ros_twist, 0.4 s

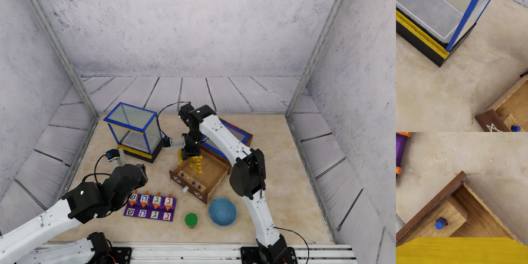R 340 12 157, -11 36 -93, 99 16 -6, 13. L 231 177 236, 83 -4 -56, 20 -91 36, 59. Camera -141 -46 879, 65 0 -76, 0 -100 0

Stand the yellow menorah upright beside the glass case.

right_twist: {linear: {x: 0.017, y: 0.100, z: 0.023}, angular: {x: 0.32, y: 0.62, z: -1.11}}
right_gripper: {position: 0.000}
left_twist: {linear: {x: 0.000, y: 0.000, z: 0.000}, angular: {x: 0.00, y: 0.00, z: 0.00}}
left_gripper: {position: 0.060}
